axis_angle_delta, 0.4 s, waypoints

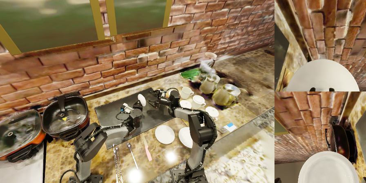R 466 -97 231, 40 91 -4, -9 0 -100, 88. L 429 -19 223, 98 -16 -7, 6 -7 100, 16. Camera -109 25 900, 69 -4 -72, -4 -100 1

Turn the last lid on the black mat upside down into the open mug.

right position: -0.5 0.3 1.9; rotation: 0.20 -0.97 0.13 3.9; gripper: 8.8
left position: -0.4 0.1 2.6; rotation: -0.81 -0.58 0.09 4.1; gripper: 0.0
